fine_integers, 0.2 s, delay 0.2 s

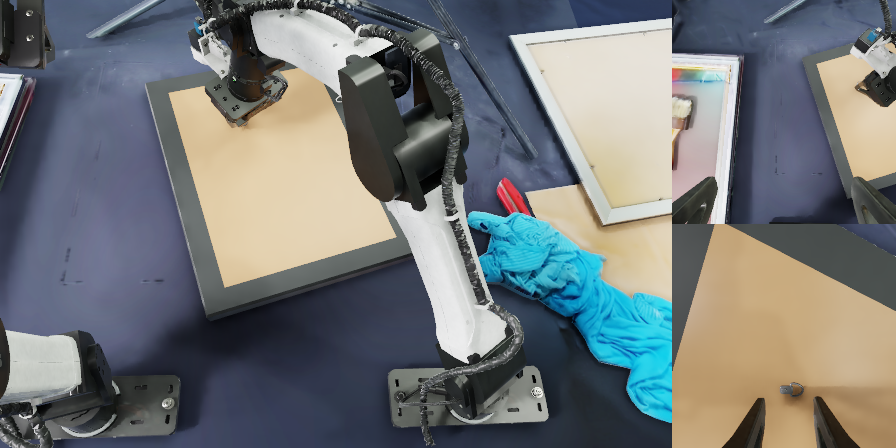R 423 69 47, 18 18 -97, 67 -74 -1, 35. L 277 276 319, 49 0 -87, 1 -100 0, 94. Camera -122 1 721, 46 -9 -88, -4 -100 8
42349,6880,4745,-28159,-10917,-3589,3540,27727,27578,31861,-30391,-102,-7909,9400

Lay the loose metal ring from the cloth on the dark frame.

42489,6533,3486,-28216,-10874,-3507,3564,27716,27574,31875,-30390,-92,-7912,9400
